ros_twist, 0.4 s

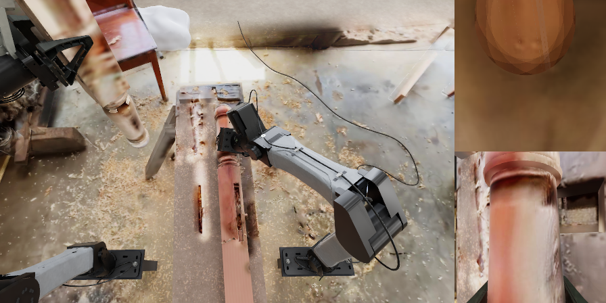R 347 -49 38, 44 40 -80, 5 -90 -43, 58. L 338 203 445, 72 -70 -1, -70 -72 1, 64. Camera -14 -44 728, 43 -1 -90, -1 -100 0

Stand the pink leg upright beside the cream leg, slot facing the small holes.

right_twist: {linear: {x: 0.001, y: 0.028, z: 0.015}, angular: {x: -0.61, y: -0.06, z: -0.01}}
right_gripper: {position: 0.044}
left_twist: {linear: {x: 0.000, y: 0.000, z: 0.000}, angular: {x: 0.00, y: 0.00, z: 0.00}}
left_gripper: {position: 0.050}
